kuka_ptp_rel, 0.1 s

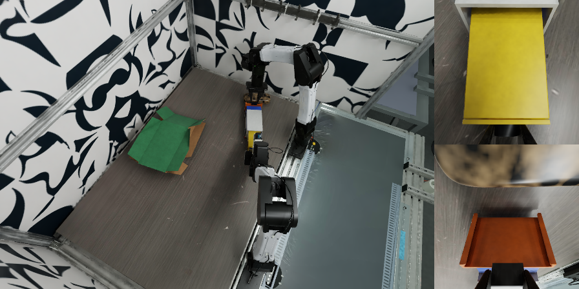R joints -22 110 84 -80 -14 43, 287 -377 91, -15 32 -94, -92 -39 1, 29. L joints -68 110 54 13 0 0, 183 -130 30, 28 -66 -69, -92 -39 0, 23. Camera 127 384 944, 22 -45 -87, -90 -44 0

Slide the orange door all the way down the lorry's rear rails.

R: GRIP(15.4)
L: PTP_REL {A1 -0.03, A2 1.50, A3 2.33, A4 -0.67, A5 -0.04, A6 0.00}
L: GRIP(10.3)
